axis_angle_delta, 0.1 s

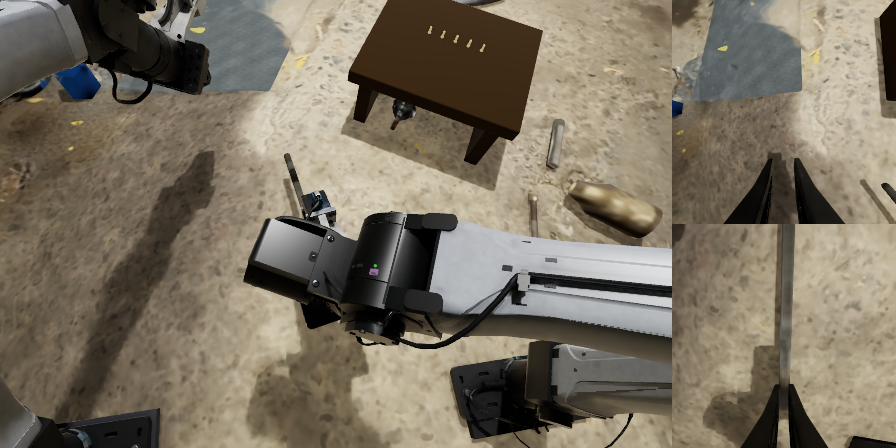R 163 -46 278, 26 6 -97, 19 -98 -1, 11. L 517 125 319, 52 -23 -82, -41 -91 0, 23. Camera 58 -2 745, 38 -12 -92, -14 -99 7

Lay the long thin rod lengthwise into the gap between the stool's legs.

right position: 3.9 0.6 -0.7; rotation: 0.00 -0.18 -0.98 26.5; gripper: 0.0
left gripper: 2.4
